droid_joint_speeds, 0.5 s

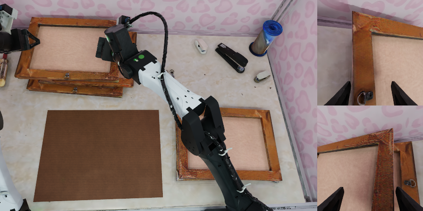R joints 37 148 136 -25 12 36, 568 85 137, 74 32 -59, 9 -92 -38, 85. L joints 16 143 132 -50 34 6, 593 372 117, 53 -43 -73, -13 -89 43, 65. Camera -8 11 863, 43 -10 -90, -4 -100 9

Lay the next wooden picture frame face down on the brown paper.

[0.04, -0.30, -0.50, 0.22, -0.03, 0.04, 0.10, -0.03, -0.27, -0.50, 0.15, 0.13, -0.02, 0.31]
